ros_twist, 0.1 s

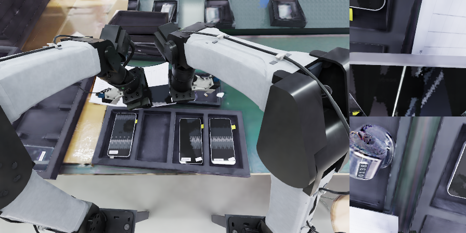R 375 12 95, 17 7 -98, -97 -17 -18, 7. L 375 123 98, 23 -33 -91, 96 23 16, 76. Camera 50 2 551, 48 4 -88, 4 -100 -3

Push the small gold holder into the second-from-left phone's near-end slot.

right_twist: {linear: {x: 0.019, y: -0.048, z: -0.005}, angular: {x: -0.23, y: -0.10, z: -0.08}}
right_gripper: {position: 0.000}
left_twist: {linear: {x: 0.002, y: -0.020, z: 0.003}, angular: {x: -0.05, y: -0.13, z: -0.04}}
left_gripper: {position: 0.060}
